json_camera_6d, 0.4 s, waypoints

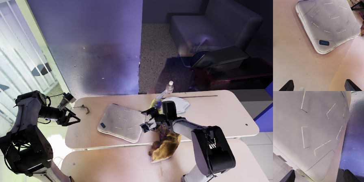R 51 163 860, -71 6 70, -31 -92 -23, 70. L -322 141 748, 65 31 70, 65 25 -72, 71. Camera 800, 2 -68 -73
{"right": {"position": [0.051, 0.163, 0.860], "rotation": [-0.628, 0.382, -0.678, -0.310, -0.922, -0.232], "gripper": 0.070}, "left": {"position": [-0.322, 0.141, 0.748], "rotation": [0.397, -0.917, 0.032, 0.648, 0.255, -0.718], "gripper": 0.071}}

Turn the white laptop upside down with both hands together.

{"right": {"position": [0.023, 0.158, 0.848], "rotation": [-0.574, 0.399, -0.715, -0.256, -0.917, -0.307], "gripper": 0.070}, "left": {"position": [-0.322, 0.141, 0.748], "rotation": [0.397, -0.917, 0.032, 0.648, 0.255, -0.718], "gripper": 0.070}}
